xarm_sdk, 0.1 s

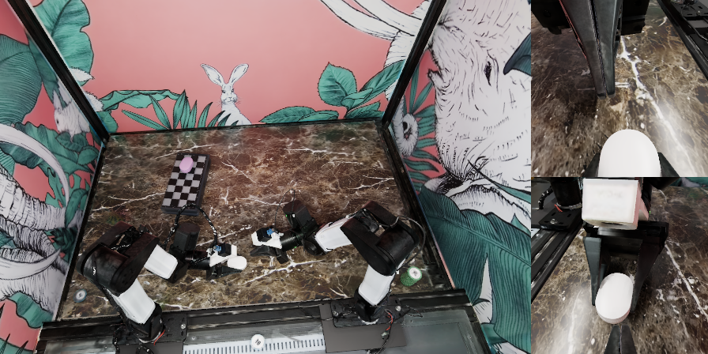R 178 4 64, -15 91 -39, 99 16 -2, 0. L 165 60 25, -2 -90 -43, -100 3 0, 41. Camera -166 -9 986, 56 -4 -83, -7 -100 -1
right.set_servo_cartesian([178.3, 4.1, 63.9, -177.6, -66.9, 97.0])
right.set_gripper_position(0)
left.set_servo_cartesian([164.7, 60.3, 25.0, -180.0, -64.7, -91.5])
left.set_gripper_position(370)

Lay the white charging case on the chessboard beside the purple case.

right.set_servo_cartesian([178.3, 4.1, 63.9, -177.5, -67.0, 96.9])
left.set_servo_cartesian([174.7, 76.4, 46.5, -180.4, -64.7, -83.4])
left.set_gripper_position(312)
